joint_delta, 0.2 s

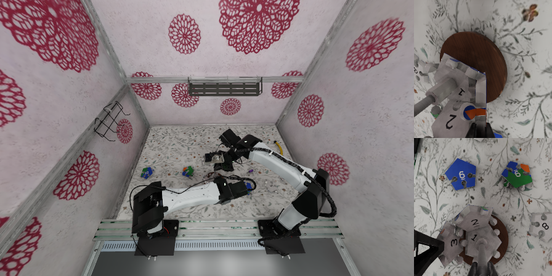R joints 41 99 92 -63 -27 -51, 239 12 197, -8 54 -84, 99 14 0, 10. L joints -73 100 74 -59 -25 11, 166 6 105, 45 5 -89, -89 -11 -45, 8. Camera -56 59 799, 64 0 -77, 0 -100 0

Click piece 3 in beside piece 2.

R503511493483513498490 L503504510496503504492
